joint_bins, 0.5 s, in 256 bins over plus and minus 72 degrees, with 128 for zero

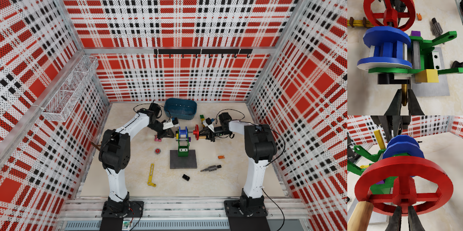R joints 5 120 75 -32 -74 -68, 377 -104 104, -5 96 -26, 99 1 -15, 8. L joints -19 112 88 -53 43 62, 353 57 138, -6 -72 -69, -99 -3 11, 8. Camera -125 52 895, 64 0 -77, -1 -100 0

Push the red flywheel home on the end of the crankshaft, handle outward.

131 127 125 140 129 138 0 128 128 128 128 128 128 0
